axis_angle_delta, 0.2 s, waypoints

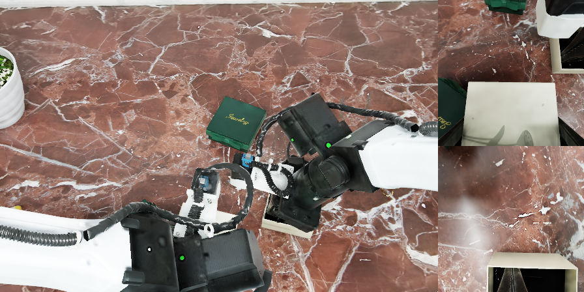R 215 -105 31, 10 40 -91, 96 -26 -1, 2. L 147 11 76, 61 -15 -78, -25 -97 -1, 88. Camera -119 -12 727, 55 0 -83, -1 -100 0

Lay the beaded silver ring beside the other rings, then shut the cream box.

right position: 0.0 -0.1 1.3; rotation: -0.88 0.47 -0.08 0.5; gripper: 0.0
left position: 0.0 0.0 0.0; rotation: -0.98 -0.17 0.03 0.1; gripper: 8.6
